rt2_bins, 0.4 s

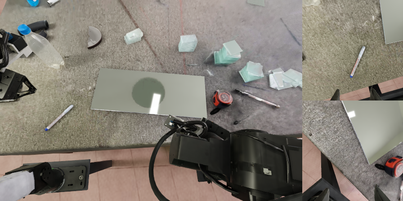R 108 -163 135, 40 -8 -91, 77 -52 38, 56. L 252 323 199, 21 -7 -97, -37 -93 -2, 37. Camera 57 -6 571, 35 -5 -93, -6 -100 3

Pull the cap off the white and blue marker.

0 105 158 136 116 111 166 100 124 125 108 132 138 112 155
